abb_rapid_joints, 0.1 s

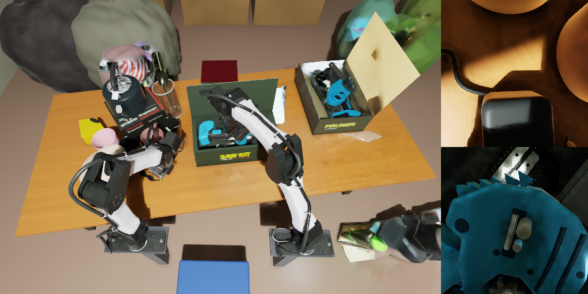R joints 37 130 129 -84 16 83, 391 -58 143, 24 -15 -96, -71 -70 -7, 66. L joints -21 94 48 -32 -24 -85, 301 255 20, 32 31 -90, 89 -42 17, 60. Camera -190 -26 978, 52 3 -85, 2 -100 -2
T_ROB_R: MoveAbsJ [37.3,129.8,129.2,-84.2,15.9,82.5], vmax, fine, tool0;
T_ROB_R: g_MoveTo 66.3;
T_ROB_L: MoveAbsJ [-21.5,94.4,47.8,-32.3,-23.7,-85.4], vmax, fine, tool0;
T_ROB_L: g_MoveTo 60.2;

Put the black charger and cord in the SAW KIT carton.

T_ROB_R: MoveAbsJ [37.7,131.1,123.9,-80.7,15.1,82.7], vmax, fine, tool0;
T_ROB_R: g_MoveTo 25.1;
T_ROB_L: MoveAbsJ [-20.7,95.5,47.6,-32.3,-23.1,-85.1], vmax, fine, tool0;
T_ROB_L: g_MoveTo 60.0;
